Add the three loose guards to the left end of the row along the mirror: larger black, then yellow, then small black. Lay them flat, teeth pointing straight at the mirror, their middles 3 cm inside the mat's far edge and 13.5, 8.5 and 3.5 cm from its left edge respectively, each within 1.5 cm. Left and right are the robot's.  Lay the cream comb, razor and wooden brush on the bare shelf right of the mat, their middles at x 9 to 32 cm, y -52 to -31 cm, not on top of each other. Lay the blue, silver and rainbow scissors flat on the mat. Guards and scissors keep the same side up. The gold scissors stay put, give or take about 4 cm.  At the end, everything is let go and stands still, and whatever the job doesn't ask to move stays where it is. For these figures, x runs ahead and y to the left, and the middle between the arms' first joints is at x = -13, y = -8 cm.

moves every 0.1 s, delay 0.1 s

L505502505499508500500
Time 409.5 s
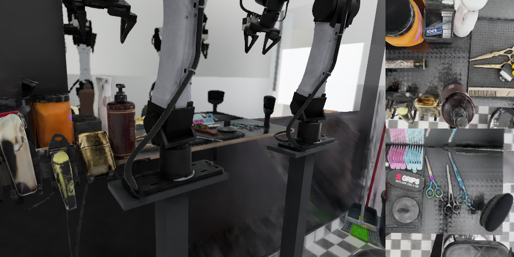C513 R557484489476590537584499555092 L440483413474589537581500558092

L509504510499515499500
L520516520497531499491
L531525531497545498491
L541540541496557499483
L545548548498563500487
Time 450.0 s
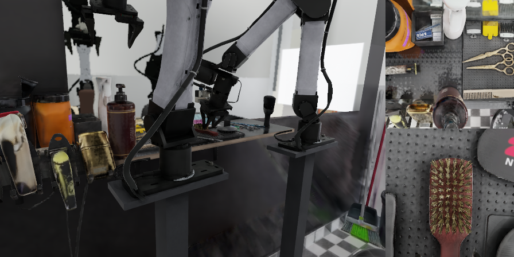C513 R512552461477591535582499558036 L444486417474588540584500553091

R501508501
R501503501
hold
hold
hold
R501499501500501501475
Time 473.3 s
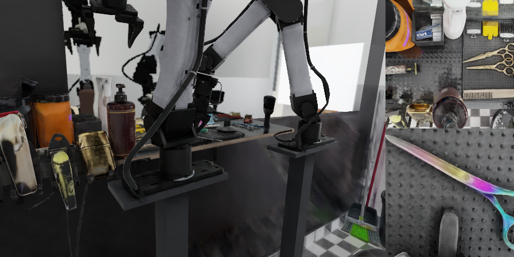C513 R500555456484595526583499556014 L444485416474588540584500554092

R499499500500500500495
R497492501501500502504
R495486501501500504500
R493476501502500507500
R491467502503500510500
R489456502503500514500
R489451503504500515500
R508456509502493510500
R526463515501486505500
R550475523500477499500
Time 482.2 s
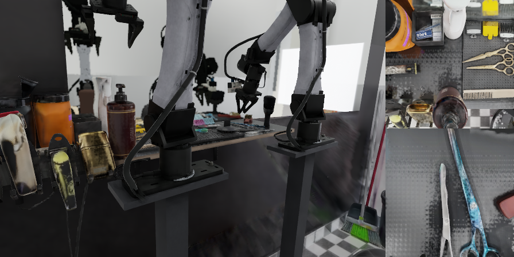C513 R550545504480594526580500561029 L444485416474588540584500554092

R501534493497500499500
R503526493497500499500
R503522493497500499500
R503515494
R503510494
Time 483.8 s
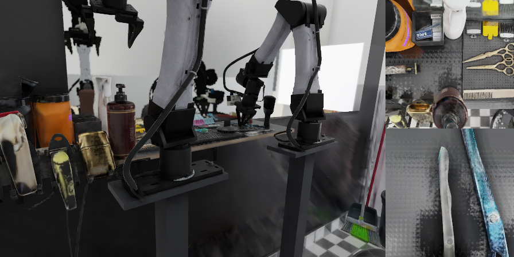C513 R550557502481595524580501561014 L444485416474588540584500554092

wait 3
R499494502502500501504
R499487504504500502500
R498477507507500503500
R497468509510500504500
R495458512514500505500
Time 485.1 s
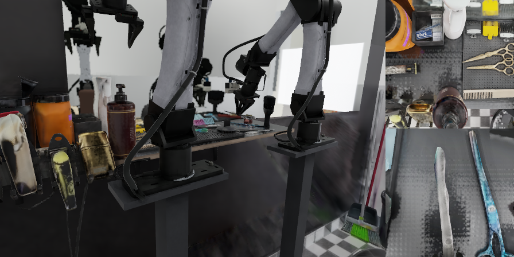C513 R545544498476592530575498566011 L444485416474588540584500554092

R433472454502484502500
R433475452502485502500
R434478451501484501500
R434480451500483501500
R437486454499484500500
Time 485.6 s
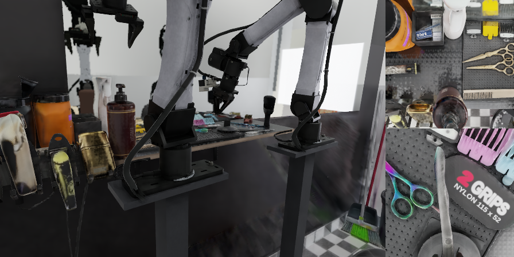C513 R522540476472594519554499584011 L444485416474588540584500554092

R442491455498484499500
R455502469499489499500
R467512480500493501500
R480513493501498502500
R489510498
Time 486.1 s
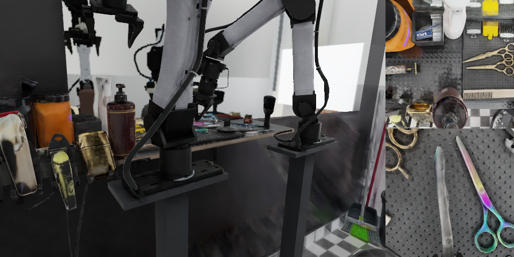C513 R502543458473596508533501594011 L444485416474588540584500554092

R496505500
R499503499
hold
R498498499
R498499499
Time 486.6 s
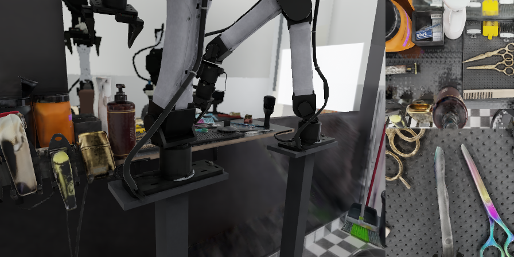C513 R499546458471595509532501595011 L444485416474588540584500554092

R498498499
R499499500
hold
hold
hold
hold
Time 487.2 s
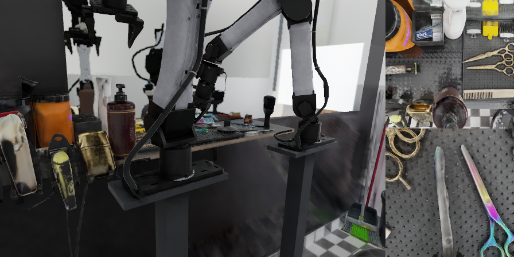C513 R499546458471595509533501594011 L444485416474588540584500554092

R498506500
R496513499
R498521498
R502525498
R503521499
R503516499
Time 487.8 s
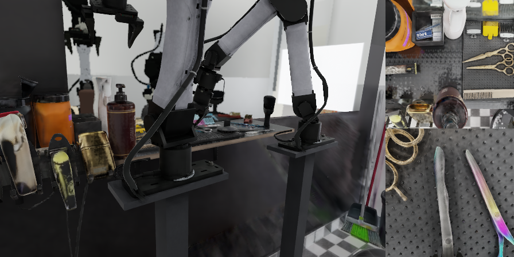C513 R497552458470595510533500595011 L444485416474588540584500554092

R502509499
R502505499
R502503499
R502502499
R502502500
R501502500
R501502500
hold
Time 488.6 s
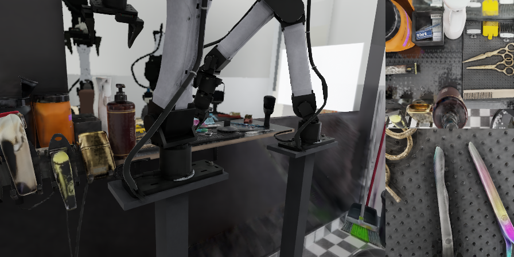C513 R498555458471595510533501594011 L444485416474588540584500554092

hold
hold
R500500500500500500516
R500500500500500500516
R500500500500500500510
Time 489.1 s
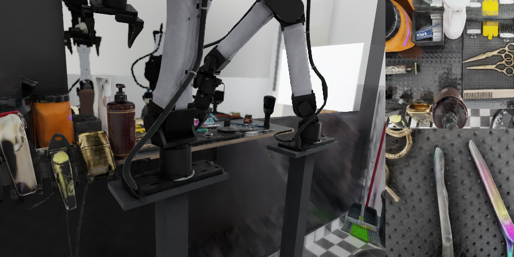C513 R498555457471595510533501594017 L444485416474588540584500554092

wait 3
R499493501501500502500
R497486501502501504500
R495477502503500506500
R493467503504500509500
R491457503504500512500
R491453503505500514500
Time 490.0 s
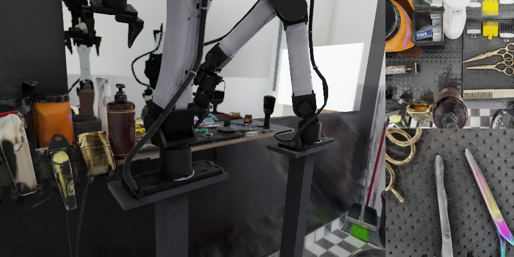C513 R497551458467594511533500594026 L444485416474588540584500554092

R485455487503487510507
R480459472501474506507
R468463452500457503513
R456461440499446505510
R456470439499442505506
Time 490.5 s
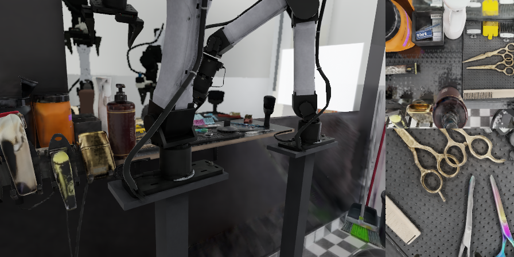C513 R492538450461592504509500600040 L444485416474588540584500554092

R463479443498443504500
R472492457498453504500
R477502467498462506500
R486507478498475505500
R490506486498485505500
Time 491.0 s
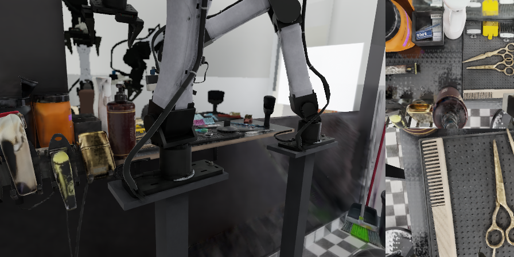C513 R481538433468593481453502588044 L444485416474588540584500554092

R491498492498491505500
R495496493497494503500
R497497493497496502500
R497497494497496502500
R497496494497497502500
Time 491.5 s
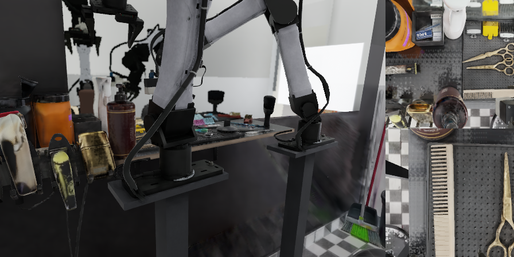C513 R480539432467592478447501585044 L444485416474588540584500554092

R497496494497497502500
R497497495498498501500
R498497496
R498497498
R497496499
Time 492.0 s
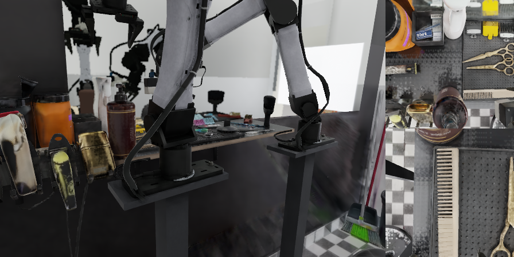C513 R480539430467591476445502583044 L444485416474588540584500554092

R498497500
R498497501
R499498500
R499498500
hold
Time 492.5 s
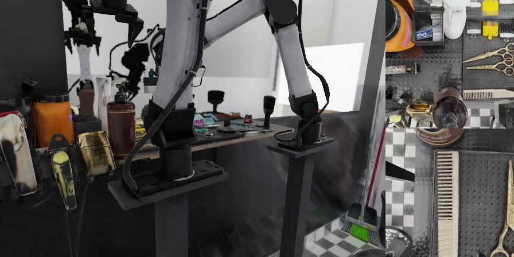C513 R479539430466591475444502583044 L444485416474588540584500554092

hold
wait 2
R498509499
R495518497
R494530494
R498540492
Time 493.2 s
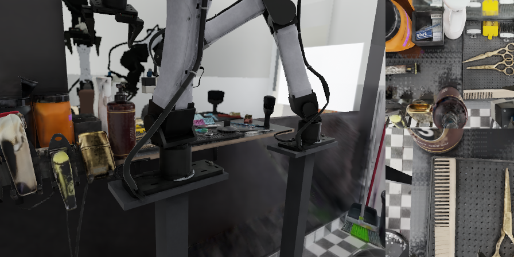C513 R477539430464590475444500583044 L444485416474588540584500554092

R505543494499501496500
R509541497499502495500
R511533500500502495500
R511528500500502495500
R510520500500502496500
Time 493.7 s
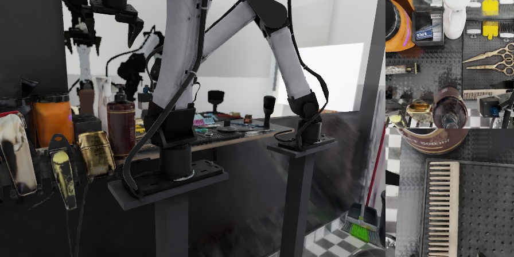C513 R474551428463590475443500582044 L444485416474588540584500554092

R510516500500502496500
R510513500500502496500
R509512500500502497500
R509512500500502497500
R510513500500502496500
R508510501500502497500
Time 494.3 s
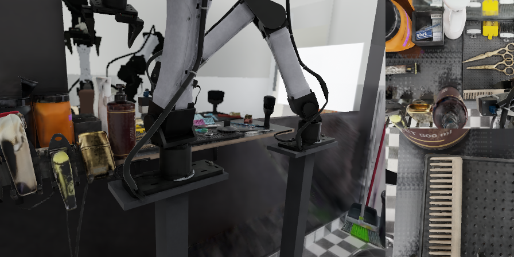C513 R475554427464590475443501582044 L444485416474588540584500554092

R505506501
R502503501
hold
hold
hold
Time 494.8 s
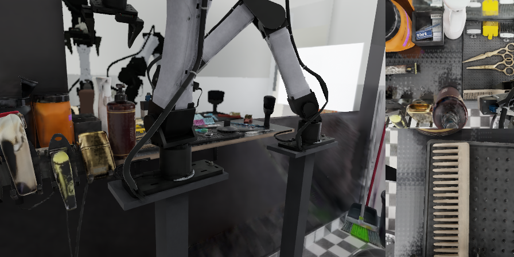C513 R477556427466591475444502583044 L444485416474588540584500554092

hold
hold
R500499500500500500475
R500499500500500500475
R500499500500500500488
R500499500500500500493
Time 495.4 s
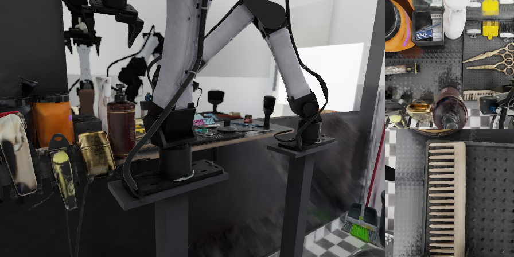C513 R476556428466591475444502583027 L444485416474588540584500554092

R500499500500500500493
R500499500500500500493
R502493503500500502504
R504486505500500503500
R505476507501500506500
R505467509501500509500
R501457509502499512500
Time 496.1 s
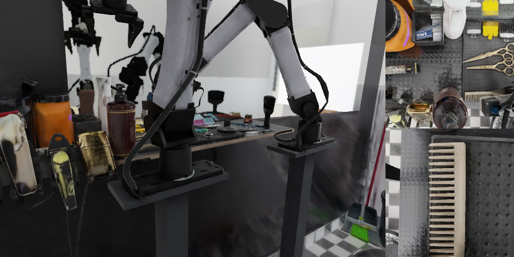C513 R478554427465591476444501583027 L444485416474588540584500554092

R497451510502499514500
R509457522501506510500
R524464535500514505500
R540473552500522501500
R549479562500528500500
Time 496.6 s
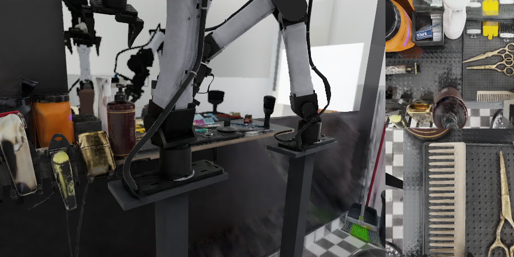C513 R483541435455587480451495587027 L444485416474588540584500554092

R554485567500531500500
R556489568499531499500
R557492567499531499500
R557493566499532499500
R558493565499533499500
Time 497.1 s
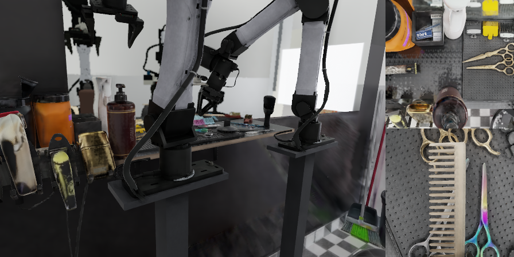C513 R506538462454589498491497600027 L444485416474588540584500554092

R558493564499533499500
R559494564499534499500
R559494563499535500500
R553499557499532500500
R547504552499529500500
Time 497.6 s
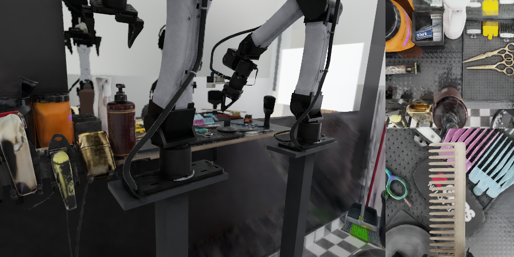C513 R530539487460590516538500592027 L444485416474588540584500554092

R533516539499521500500
R522522531500515501500
R513520518500509500500
R512520507498506499500
R508512503499504500500
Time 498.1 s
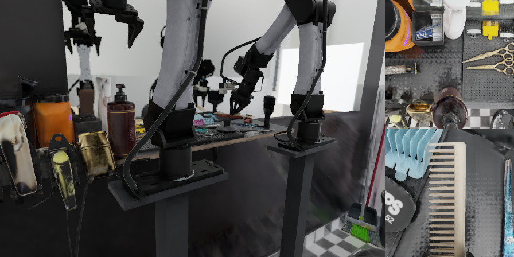C513 R540545500465590524558501581027 L444485416474588540584500554092

R507505504500503500500
R506502503
R505501503
R505501503
R505501503
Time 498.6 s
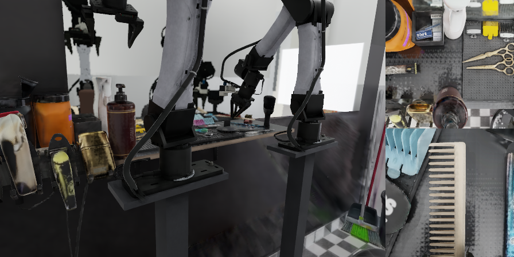C513 R541548500466591524560501580027 L444485416474588540584500554092

R504501502
R503501501
hold
hold
hold
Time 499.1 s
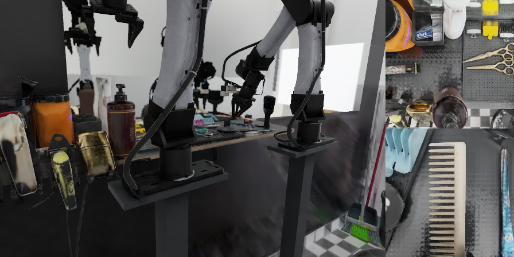C513 R543548501466591525561501579027 L444485416474588540584500554092

hold
R500507502
R500514503
R501520502499501500500
R501522500
R500517499
R500513499
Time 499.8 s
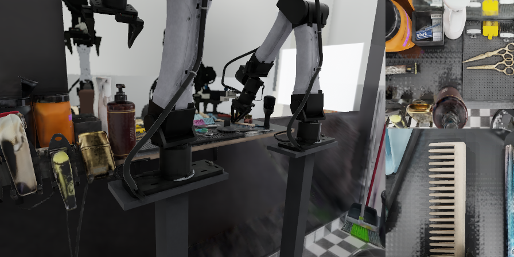C513 R542554502466590526562501579027 L444485416474588540584500554092

R500506499
R500502499
hold
hold
R499499500500500500516
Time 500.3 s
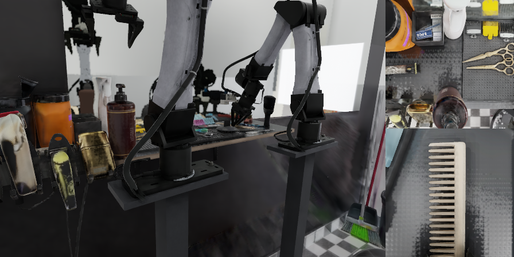C513 R543557502466591525562501579027 L444485416474588540584500554092

R499499500500500500516
R499499501500500500510
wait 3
R499493503502500501500
R498486505504500502500
R497476507507500503500
R496467509510500504500
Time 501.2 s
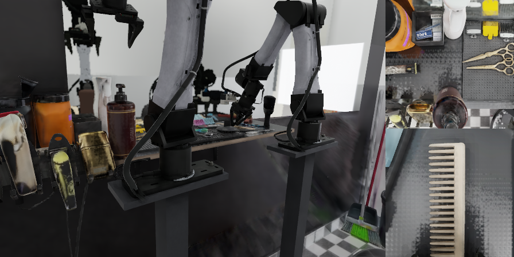C513 R543557502466591525562501578042 L444485416474588540584500554092

R495458511513500505500
R496455510514500505500
R502453511508499503495
R507452513501499501495
R515457525496497498490
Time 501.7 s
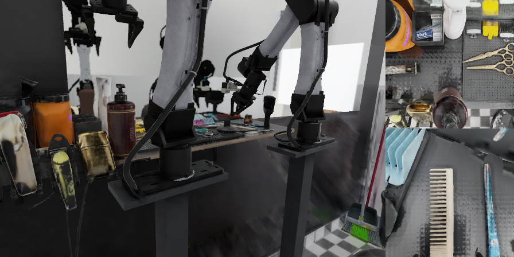C513 R543545504464588532563497578038 L444485416474588540584500554092

R518461536495495498493
R512487529496493499500
R504508518499493501500
R497512505500493502500
R495508503502495503500
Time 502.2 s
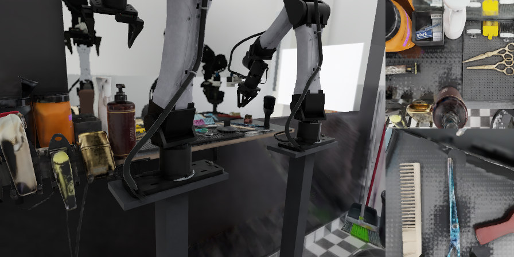C513 R550539513469592524563501578030 L444485416474588540584500554092

R496504500501496502500
R497504497499497502500
R497503496499497502500
R497503496499497502500
R497503496499497502500
R497502497499497502500
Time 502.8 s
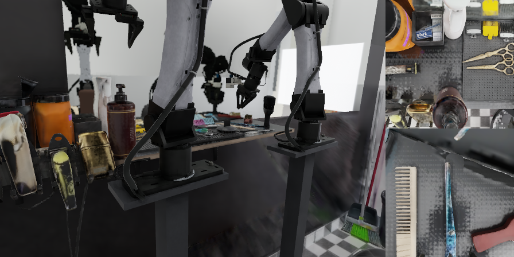C513 R550540514468591525562500579030 L444485416474588540584500554092

R497501498499498502500
R498501498
hold
hold
hold
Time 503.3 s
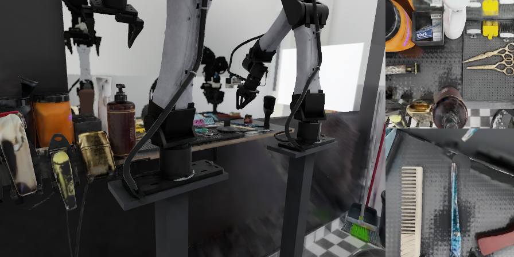C513 R549540513465591524560502580030 L444485416474588540584500554092

hold
R501509502
R501519504
R502529504
R502534503
R501531502
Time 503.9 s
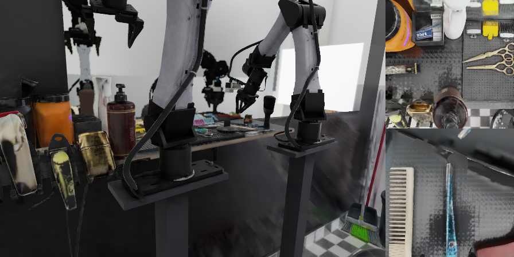C513 R549547515465590525560501580030 L444485416474588540584500554092

R501527500
R500520499
R500516499
R500509499
R500504499
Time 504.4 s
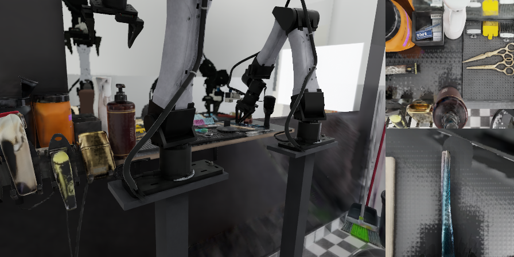C513 R550556515465591524560502580030 L444485416474588540584500554092

hold
hold
hold
R500500501501500500477
R500500501501500500477
R500500500500500500490
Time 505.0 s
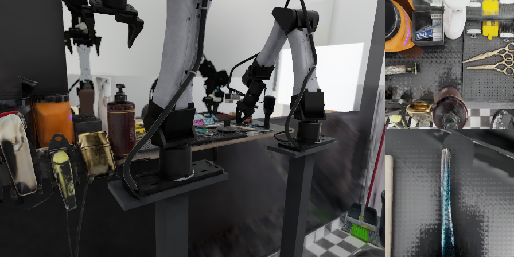C513 R550557515465591524560502580017 L444485416474588540584500554092

R500500499500500499495
R500500499500500499495
R500500500500500500495
R499494499502500500504
R497487499504500500500
R497477497506500501500
R497468496509500502500
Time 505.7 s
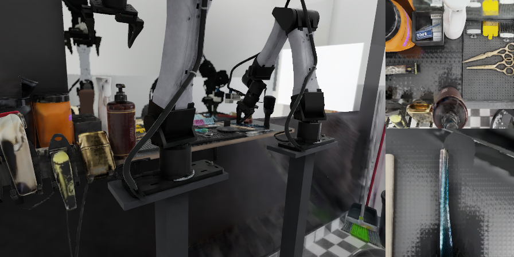C513 R550557514465591524560502580013 L444485416474588540584500554092

R497457496513500503500
R498452494514500503500
R485456485510496502500
R473462476506491501500
R457471461502486500500
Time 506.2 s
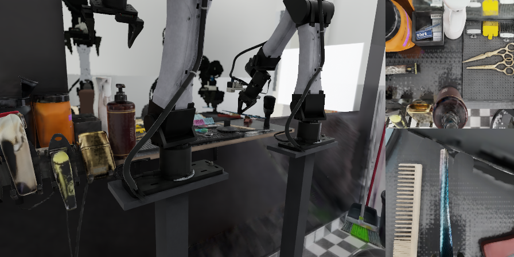C513 R548544510462586533557494582013 L444485416474588540584500554092

R450475452501484500500
R445481447500483500500
R444486447500484500500
R445491446500485499500
R446492445499485499500
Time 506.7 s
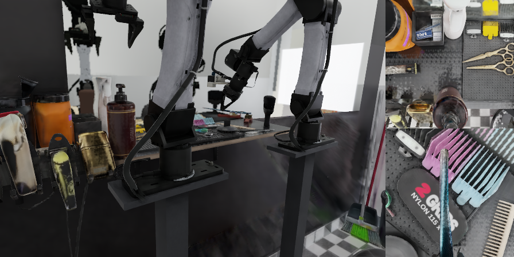C513 R525539488455587518531496595013 L444485416474588540584500554092

R447491446499485498500
R445490449500485499500
R440488452501484500500
R438487453500483500500
R438487452500482499500
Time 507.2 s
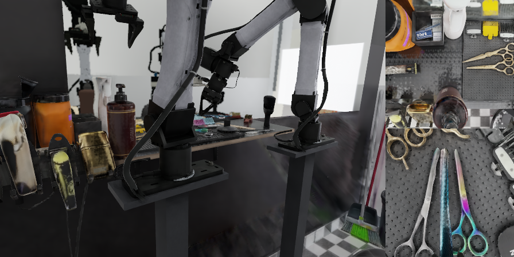C513 R505540465455589503505500600013 L444485416474588540584500554092

R437487452500481500500
R442491455501482501500
R446496459501484501500
R459505469501488501500
R468512477501491502500
